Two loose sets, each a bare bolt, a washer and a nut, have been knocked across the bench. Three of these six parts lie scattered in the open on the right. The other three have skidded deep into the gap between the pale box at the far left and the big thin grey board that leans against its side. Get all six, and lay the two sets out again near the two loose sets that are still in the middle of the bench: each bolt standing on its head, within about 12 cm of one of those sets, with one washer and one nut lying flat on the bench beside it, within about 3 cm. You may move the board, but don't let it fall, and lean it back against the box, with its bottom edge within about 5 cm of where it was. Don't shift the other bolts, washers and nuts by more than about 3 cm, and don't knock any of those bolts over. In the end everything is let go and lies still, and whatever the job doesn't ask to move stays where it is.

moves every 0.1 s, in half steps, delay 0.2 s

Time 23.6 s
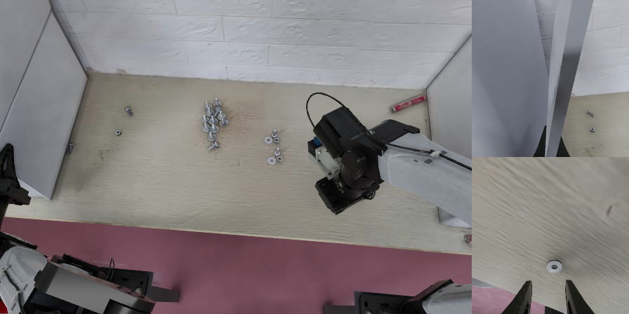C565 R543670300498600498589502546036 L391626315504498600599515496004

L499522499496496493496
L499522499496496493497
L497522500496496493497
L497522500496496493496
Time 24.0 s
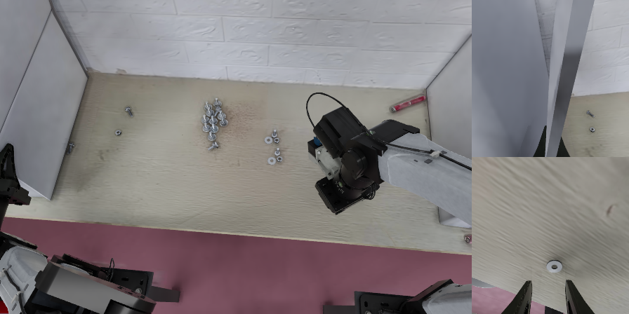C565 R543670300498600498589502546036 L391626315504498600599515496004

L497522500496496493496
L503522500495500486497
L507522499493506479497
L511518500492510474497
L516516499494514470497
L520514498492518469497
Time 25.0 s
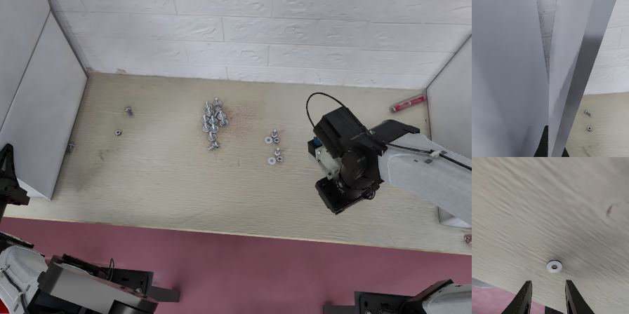C565 R543670300498600498589502546036 L391627315505500600599511495004

L555520497490534449497
L562520496488538445497
L571522496488542442497
L576524496489546439497
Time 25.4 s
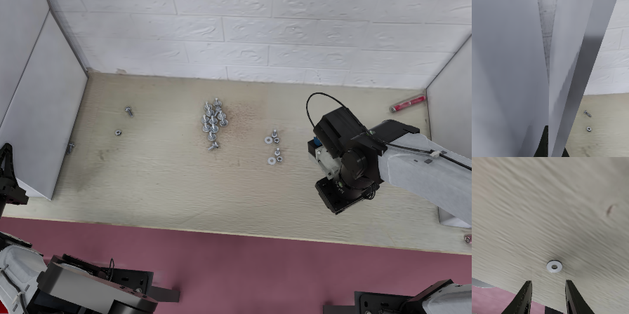C565 R543670300498600498589502546036 L391626315505500600599510495004

L581526495489548439497
L579526493488548442497
L577524493490544446497
L561508494492534455497
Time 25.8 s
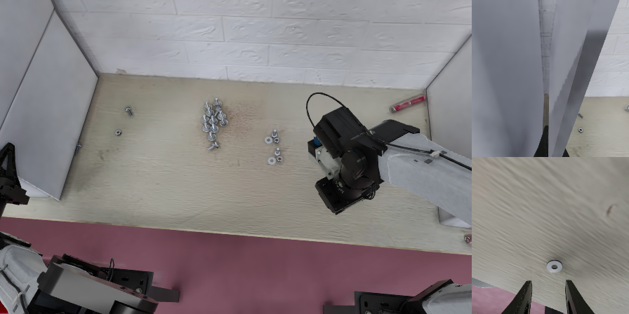C565 R543670300498600498589502546036 L392626315509500600600501491004

L547494494497524462497
L531480495499514467497
L521472496501508469497
L510478499499502470497
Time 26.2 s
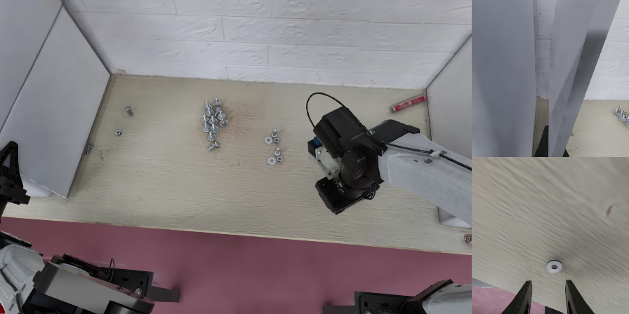C565 R543670300498600498589502546036 L395624315513498599599497487004

L500480503501496475497
L494488506499494482497
L489494508497494486497
L490500510497494491497
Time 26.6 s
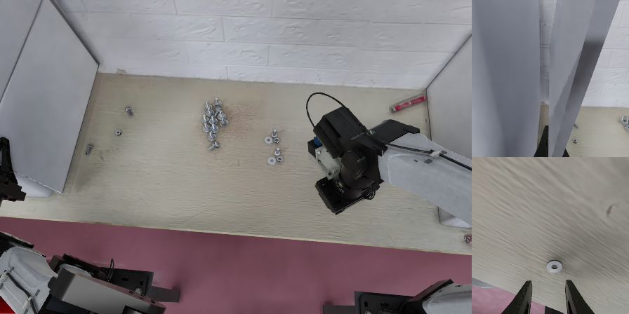C565 R543670300498600498589502546036 L393620314506495600600497494004

L493502513499496496497
L497512511499500493497
L496520510496500487497
L498530507496500484497
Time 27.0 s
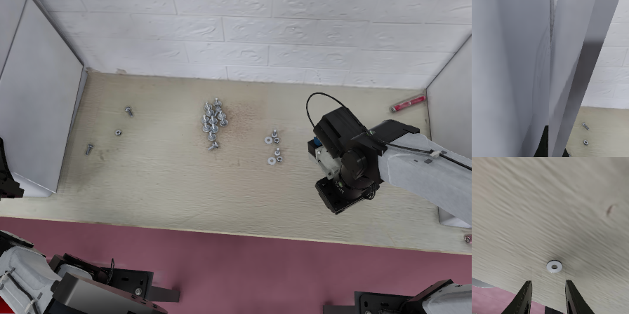C565 R543670300498600498589502546036 L390621315499495600600500501004

L500538506496500484497
L503544506495500483497
L501552504493498481497
L503540503493498481497
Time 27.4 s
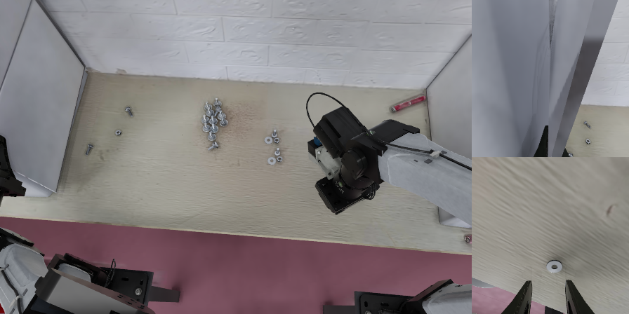C565 R543670300498600498589502546036 L390623317500497600600501500004

L504530502496500482497
L503520500498500483497
L503518500499500482497
L503518500498500480497
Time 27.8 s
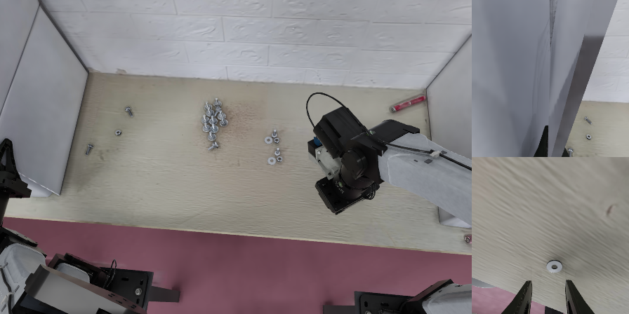C565 R543670300498600498589502546036 L389627317500498600600501500004

L504518499498500480497
L504518499496498482497
L504518499496498482497
L503518500498500483497
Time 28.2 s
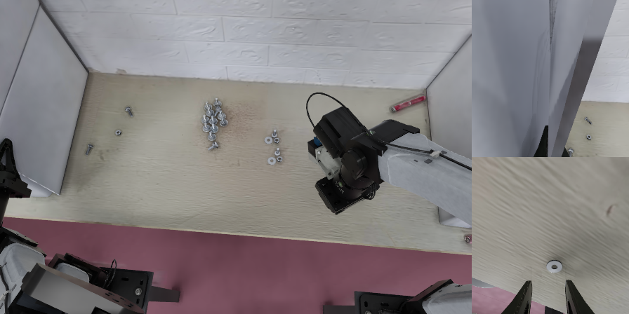C565 R543670300498600498589502546036 L389627317500498600600501500004

L503518500499500482497
L503518500499500482497
L503518500498498480497
L503518500498498480497
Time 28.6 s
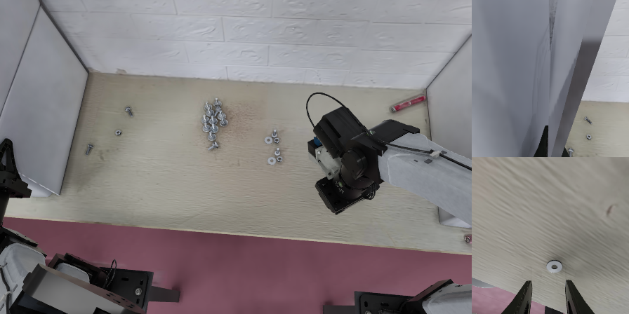C565 R543670300498600498589502546036 L390627317500498600600501500004

L503518500498500480497
L510518496496506476497
L519518493494512470497
L526518492494518465497
L533516491494524462497
L541518491492528457497
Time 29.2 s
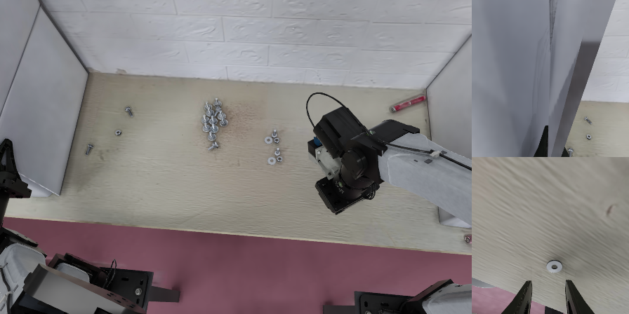C565 R543670300498600498589502546036 L389627317500498600600501500004

L550516491491534453497
L557516493491538453497
L561518491490540452497
L568520493490544452497
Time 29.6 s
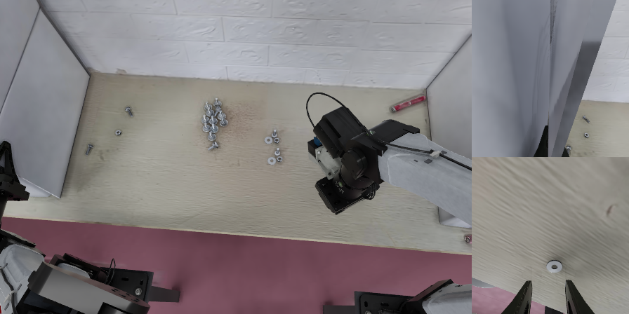C565 R543670300498600498589502546036 L389627316501499600600498499004

L575520492490546452497
L579522493491550453497
L579522490490550452497
L581522489488550453497
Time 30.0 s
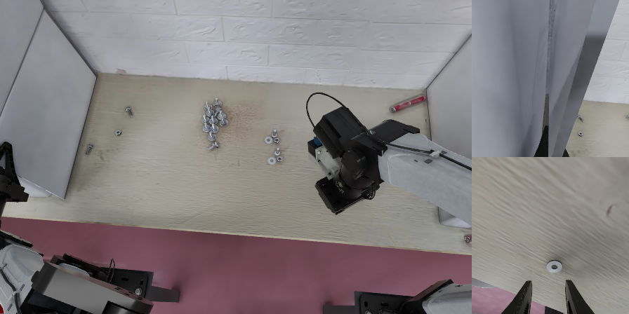C565 R543670300498600498589502546036 L390627315504500600600493496004

L578520489488546456497
L581520489491548459497
L584520489492550457497
L577520487492546457497
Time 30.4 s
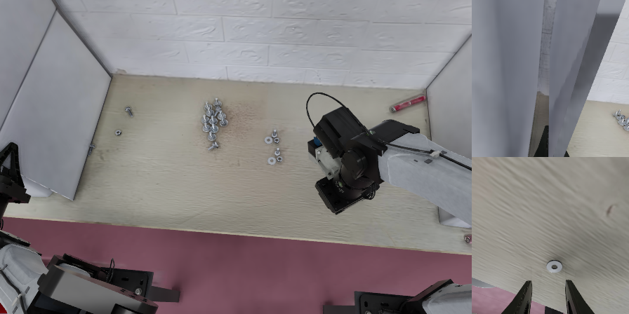C565 R543670300498600498589502546036 L393627315510502600599487491004

L570520489492540460497
L562520490492536463497
L558520491492534466497
L557520490492534466497
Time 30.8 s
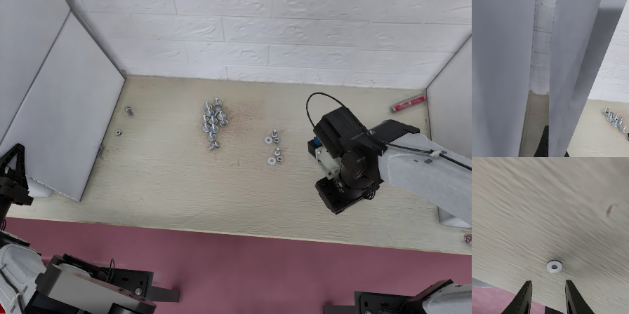C565 R543670300498600498589502546036 L396627315516502599597484484004

L557518490492532466497
L557518490492532466497
L555518491492532466497
L555520491492532466497
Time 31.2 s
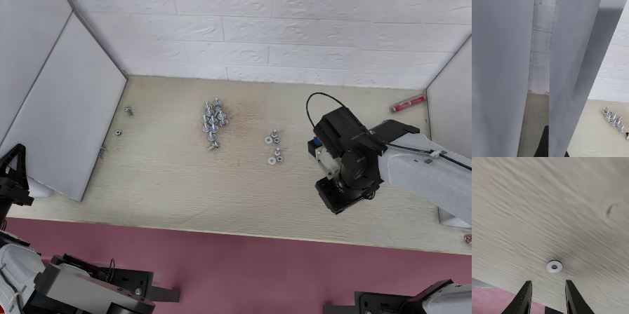C565 R543670300498600498589502546036 L396628315517502599597483484004

L555518491492532466497
L555518491492532466497
L555518491492532466497
L555518491494532467497
L555516491494532467497
L557520490491532464497
L557522490489532463497
L555522491491530464497
L554516490492530469497
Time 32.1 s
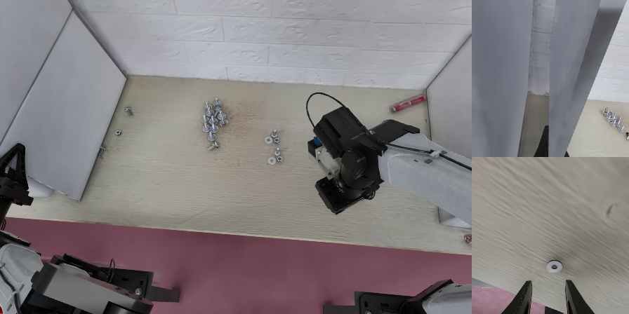C565 R543670300498600498589502546036 L396628315517501598597483483004

L500500500500500500497
hold
L506502500
L518504499496512484497
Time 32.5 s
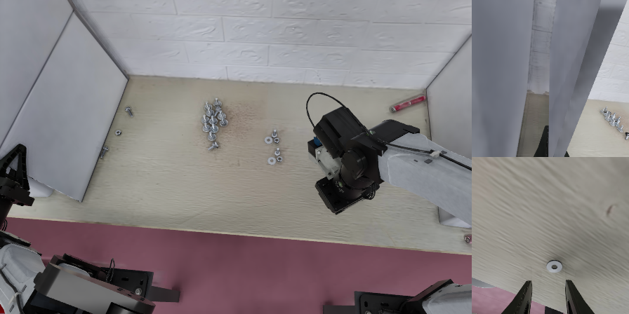C565 R543670300498600498589502546036 L395628315515502599598485485004

L526506498496516479497
L530506496496518479497
L530508496496518479497
L530506496496518479497
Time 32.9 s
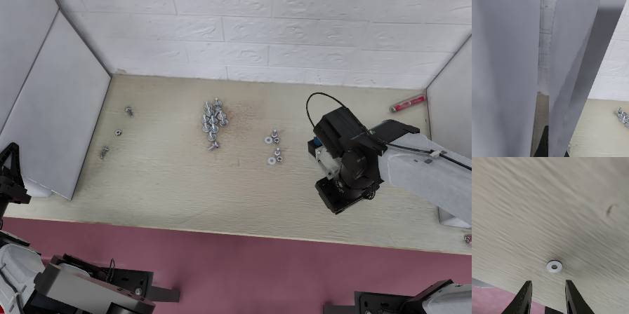C565 R543670300498600498589502546036 L393627315510502599599491490004

L527508499496516476497
L523508503496516473497
L520510506496514470497
L523512506496514467497
L527514505495516463497
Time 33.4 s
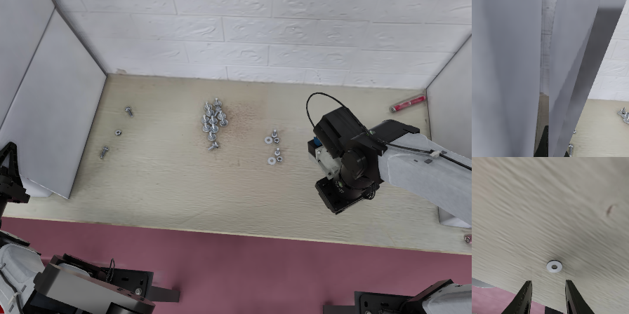C565 R543670300498600498589502546036 L392627316508501600599493492004

L532514505497518462497
L537516506497520462497
L535520505495518460497
L534524504492518460497
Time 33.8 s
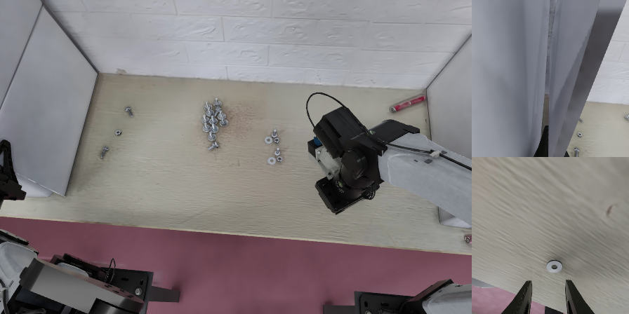C565 R543670300498600498589502546036 L389626316505500600600492495004

L532524502492518463497
L532524502492518463497
L532522502494518465497
L534522501494518465497
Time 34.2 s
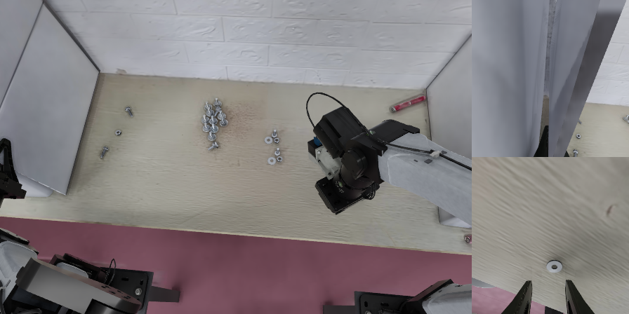C565 R543670300498600498589502546036 L390626317505500600599491495004

L534522501494518465497
L534522501494518465497
L532524502492518463497
L532524502492518463497
L534522501494518465497
L534522501494518465497
L532524502494518465497
L532524502494518465497
L531526501492516460497
L528528501491516456497
L525532501491516453497
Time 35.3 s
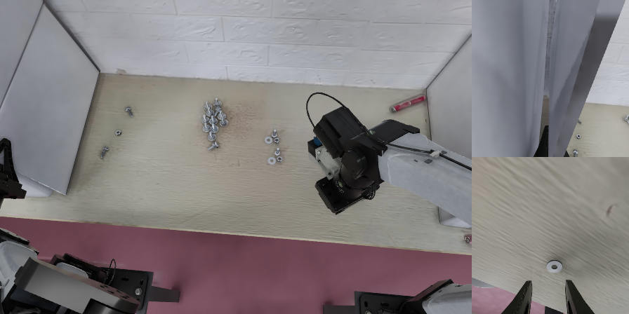C565 R543670300498600498589502546036 L390626317505499600599491494004

L524534502490514452497
L525532501491514456497
L524528499492514457497
L523526500492512460497
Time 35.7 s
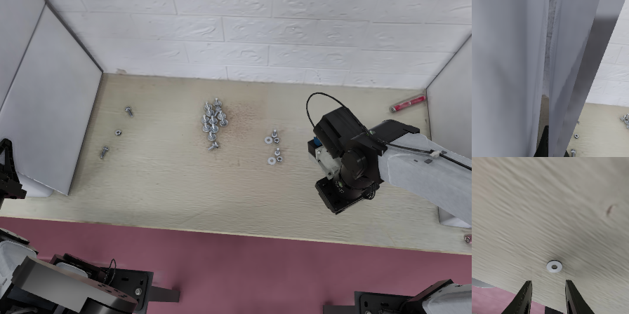C565 R543670300498600498589502546036 L390626317507500600599489493004

L525528501491512459497
L525526501492512460497
L523526500492512463497
L521524502492512463497
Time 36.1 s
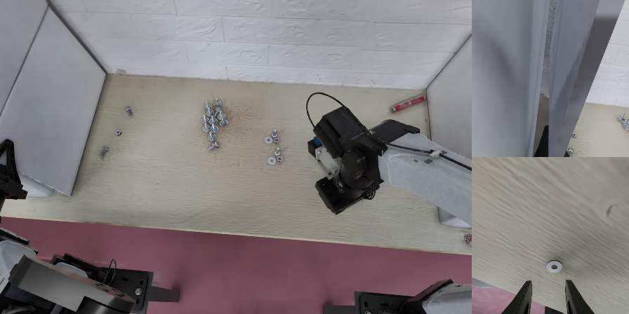C565 R543670300498600498589502546036 L390627317507500600599486493004

L523522500494512465497
L523520500494512465497
L523520500494512465497
L523520500494512465497
L523520500494512465497
L523520500494512465497
L523520500494512465497
L523520500494512465497
L521518499494510467497
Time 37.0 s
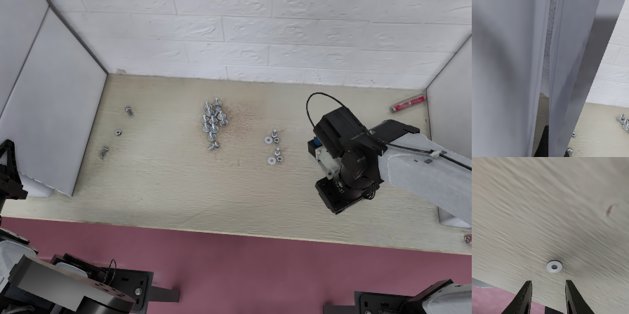C565 R543670300498600498589502546036 L390627317508501600599485492004

L518516499495508472497
L517514500495508477497
L517516500495508477497
L516514499495508477497
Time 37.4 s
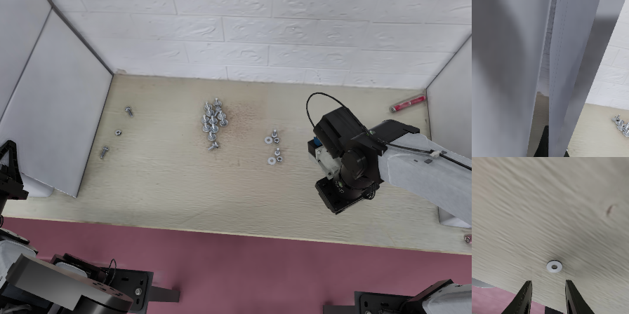C565 R543670300498600498589502546036 L391628317509501600598481492004

L516514499495508477497
L517514500495508477497
L517514500495508477497
L516514499495508477497
L516516499495508477497
L516514499495508477497
L516514499495508477497
L516514499495508477514
L516514499495508477508
L513514493492506483505
L505516487488500487500
L503504483489502503500
L505494482493506518500
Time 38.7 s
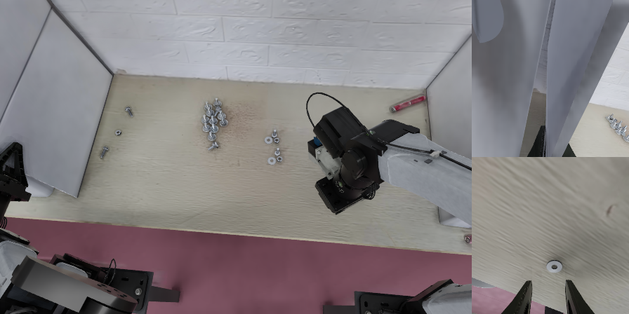C565 R543670300498600498589502546036 L392630316510504599596473491012

L505484482495510530500
L505482482497512531500
L503478480498512532500
L503478480499514534500
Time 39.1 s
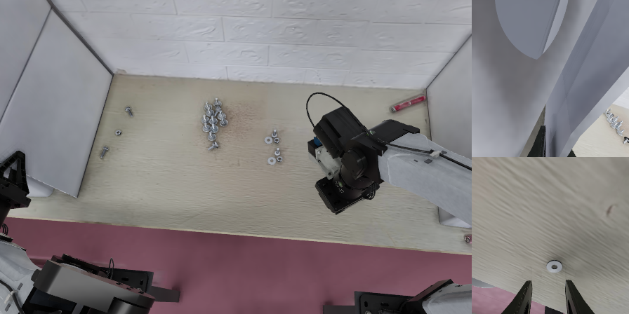C565 R543670300498600498589502546036 L391634314508515598594466498012

L500478480499516531500
L498478480501516533500
L493474479502516534500
L492474474501514533500
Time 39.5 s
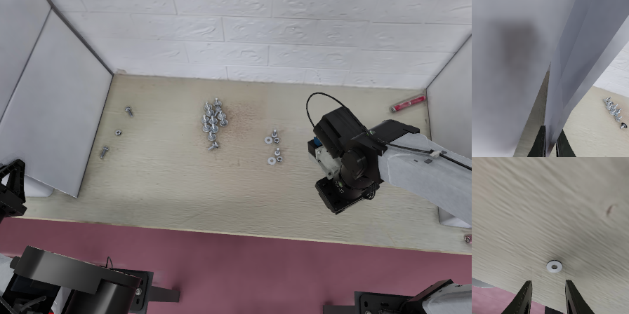C565 R543670300498600498589502546036 L392635310511526596595467498012

R506514500500498497500 L486470469499512534500
R510528502 L484470463499512534500
R513536499502498496500 L498480469501510533500
R519540488496498493500 L510492479501510533500
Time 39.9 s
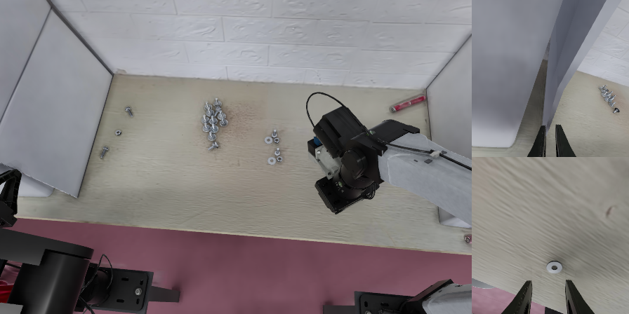C565 R543671301498600500589502546036 L392634304516535592595468496012

R519532485495498491500 L530502491501506524500
R516524488496496493500 L541506497501502516500
R514520489497498494500 L534504501
R514516489497498494500 L518500505509498495500
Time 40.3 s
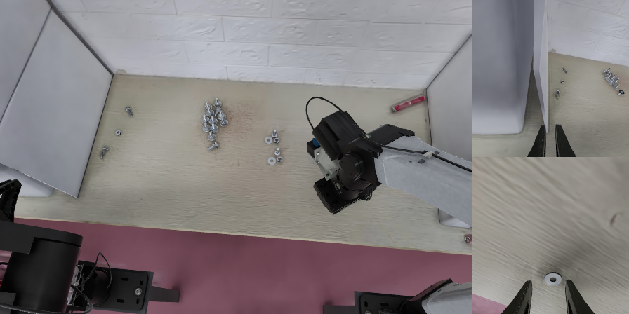C565 R543674301498600500589502546036 L394635300516542589598482492012

R514516489497498494500 L510494507510496490500
R513514490497498494500 L508492509511496492500
R513514490497498494500 L507490510513496490500
R513514490497498494500 L507488510513496490500
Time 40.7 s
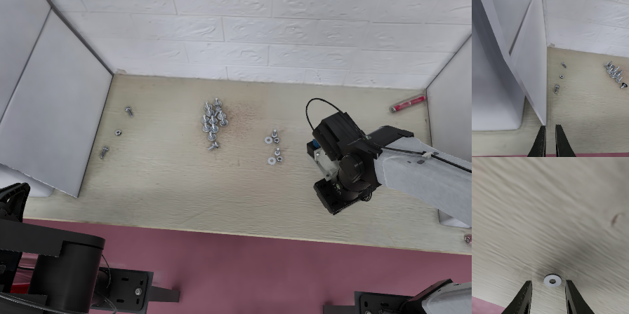C565 R543675301498600501589502546036 L397636299515545588598485491012

R513514490497498494500 L508488509513496490500
R513514490497498494500 L505488509513496490500
R513514490497498494500 L505488509513496490500
R511510492496498496500 L505488509513496490500
R506506494 L507488510513496490500
R503502497 L505488509513496490500
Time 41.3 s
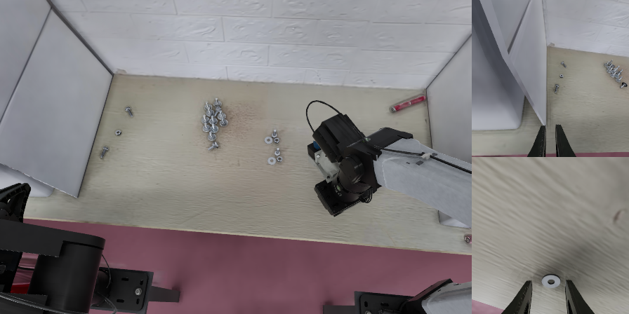C565 R544676300499600500589501546036 L397637299515546588598485491012

L505488509513496490500
L507488510513496490500
L507488510513496490500
L505488509513496490500
L505488509513494490500
L507488510513496490500
L507488510513496490500
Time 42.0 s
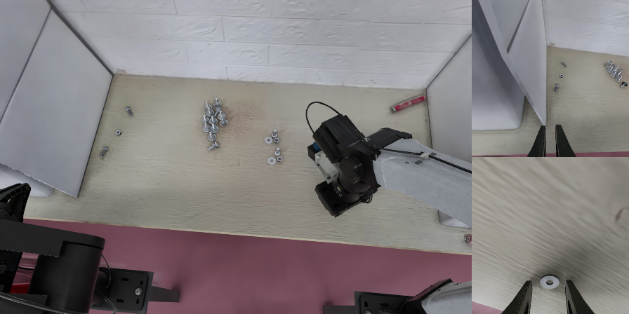C565 R544676300500600499588500547036 L397637299515546588599486491012

L505488509513496490500
R503506497500500500495 L524488505510496507515
R503512494500500500495 L542488501505496526515
R503510497500500500492 L567490497499498548507
R500508497500500500492 L579494493496500556500
R502508496500500500492 L576500499491508537500
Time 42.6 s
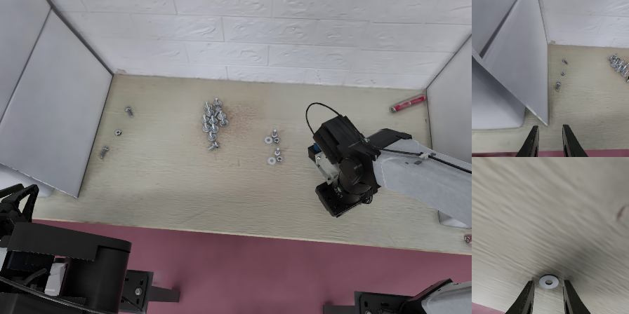C565 R545676300500600499588500547030 L401636298508549587600500491026

R502508496500500500492 L568506507486516514500
R502508496499500499492 L558510508482514493500
R502508496499500499492 L552514502479504481500
R496488507504500502492 L549518508464506468500
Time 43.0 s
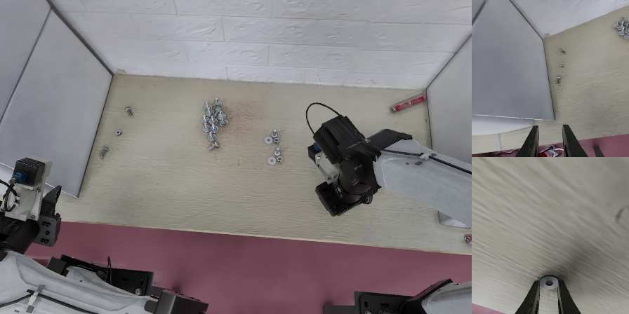C565 R545676300500600500588500547020 L412635298500556583591534477026

R490468518507500504495 L551520515453516462500
R490436518507500504495 L550516521441524459500
R484402524511500506506 L553512527441530462500
R451392544517496512500 L560506531446536464500
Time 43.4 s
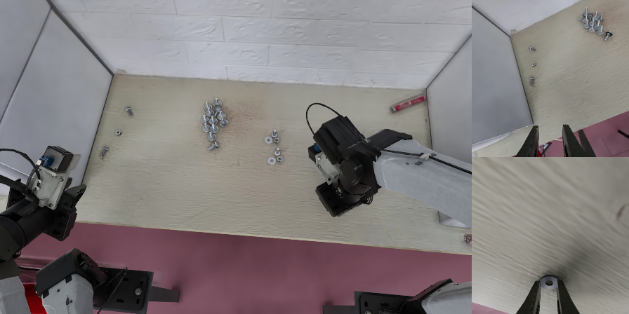C565 R545676299501600498588500547019 L422638300518572567588519456026

R424396556518490513500 L564502532450538465500
R383424557512484513500 L544510557455518479500
R350448558505480511500 L528516581459500492500
R349480551500480511500 L498528607464470512500
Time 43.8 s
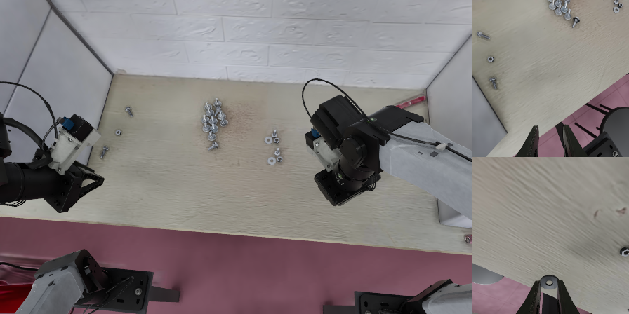C565 R540663302500600499586500550019 L428642305539586533578488438026

R360494545500484511500 L476536623465448528500
R405516533500490508500 L461544629465434539500
R439534528501496507500 L452550632465426545500
R470542521501500504500 L454554619469430543500
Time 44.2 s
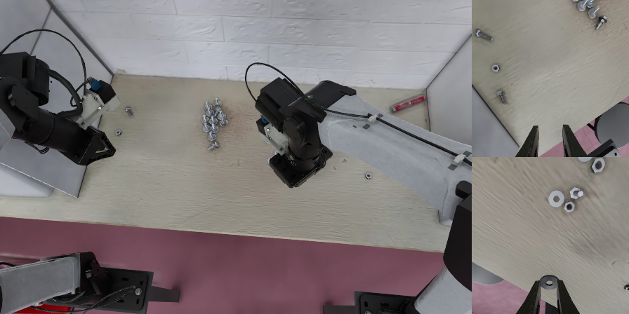C565 R520662310500600498579501562019 L427648324528595517584485447026

R481544521504500504500 L457554605474436539500
R488526511 L470558564483452525500
R494514500 L484564535488466511500
R492504500 L497562511492480500500
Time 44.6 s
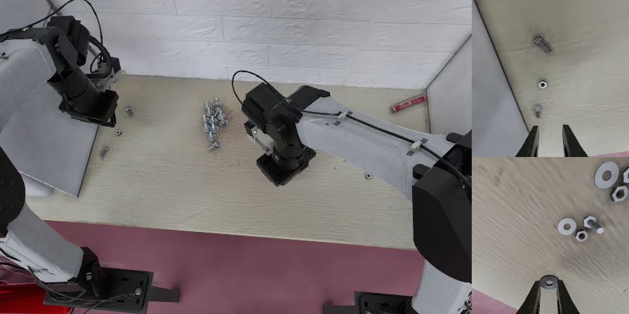C565 R516669314500600499578501563019 L419659344500600504597501475026

R490502501 L506564503493488493500
R490502501 L510548493493492490500
R490502501 L513534482490494490500
R490502501 L514522483490494490500
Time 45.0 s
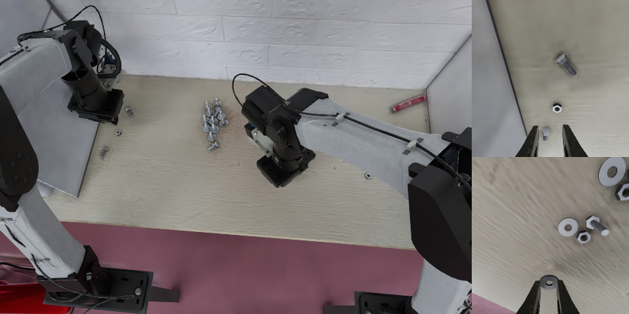C565 R516670313500600498578501563019 L417667349494600503598506483026

R490502501 L516520485493494490500
R492502500 L514520486493494490500
R494500500 L514518486493494490500
L514518483493494490500
